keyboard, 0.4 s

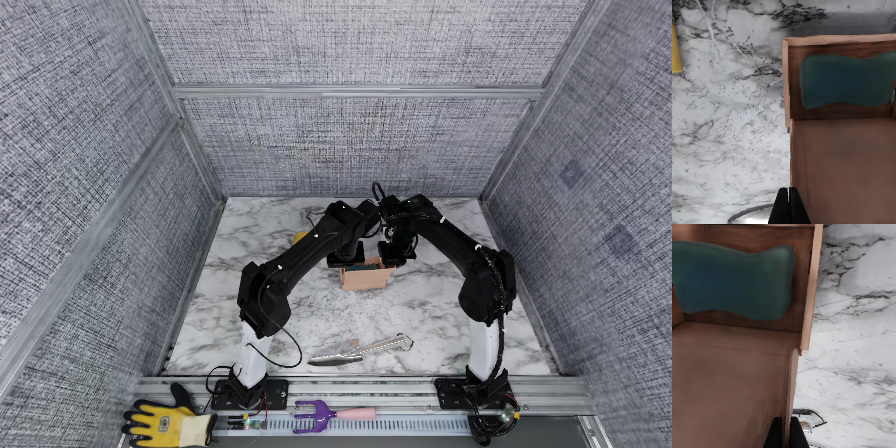R 162 750 441, -15 98 -13, 98 17 13, 5. L 22 712 430, -3 99 14, 100 2 5, 1. Camera 881, 0 77 64, 100 0 0

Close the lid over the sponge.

R> x2 L> d1 r2 x1
